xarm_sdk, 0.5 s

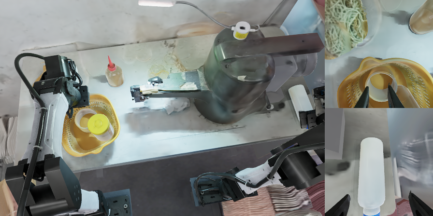R 206 -586 87, 64 -31 -70, -6 -93 36, 86. L 363 241 130, 34 4 -94, -3 -100 -5, 25. Camera -18 17 874, 38 -7 -92, -16 -99 1
right.set_servo_cartesian([205.6, -586.2, 86.9, 152.9, -37.7, 13.7])
right.set_gripper_position(795)
left.set_servo_cartesian([363.1, 241.5, 129.7, -177.0, -19.8, -2.5])
left.set_gripper_position(231)

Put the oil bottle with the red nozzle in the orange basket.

right.set_servo_cartesian([205.5, -586.1, 86.6, 153.0, -37.7, 13.7])
left.set_servo_cartesian([419.8, 182.6, 170.7, -179.5, -31.1, -12.5])
left.set_gripper_position(239)
